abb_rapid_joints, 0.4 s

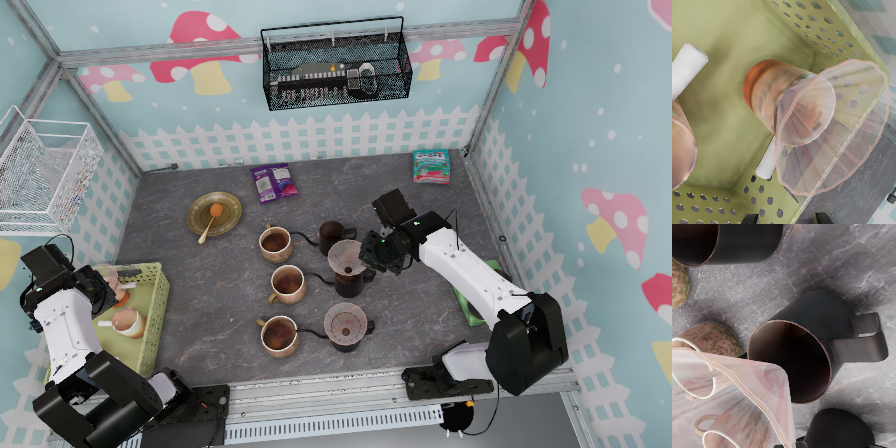R joints 24 77 61 -53 -17 51, 254 -138 160, 20 42 -89, -36 -81 -46, 5. L joints 38 68 52 -43 2 -90, 237 486 154, 42 29 -86, 68 53 51, 25. Camera -137 -48 933, 55 -3 -84, -8 -100 -2
T_ROB_R: MoveAbsJ [23.8,76.6,61.5,-52.6,-17.3,51.3], vmax, fine, tool0;
T_ROB_R: g_MoveTo 5.0;
T_ROB_L: MoveAbsJ [37.9,68.2,52.4,-43.3,1.6,-89.7], vmax, fine, tool0;
T_ROB_L: g_MoveTo 25.3;

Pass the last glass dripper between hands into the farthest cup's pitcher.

T_ROB_R: g_MoveTo 0.0;
T_ROB_L: MoveAbsJ [38.3,68.8,51.5,-42.7,0.6,-89.9], vmax, fine, tool0;
T_ROB_L: g_MoveTo 25.9;
